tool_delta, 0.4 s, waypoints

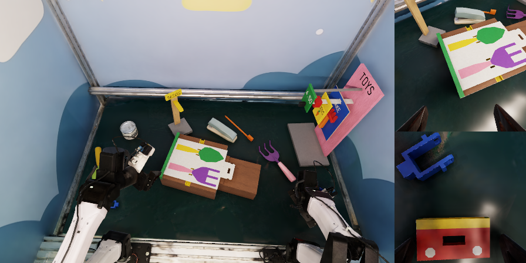R 424 947 272, 39 91 15, 36 -1 -93, 98. L -177 756 358, 46 67 58, 78 0 -62, 81. Camera 963, -1 83 56, 100 1 0

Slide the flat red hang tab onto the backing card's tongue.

R500496502501501500501 L500500500500500500499
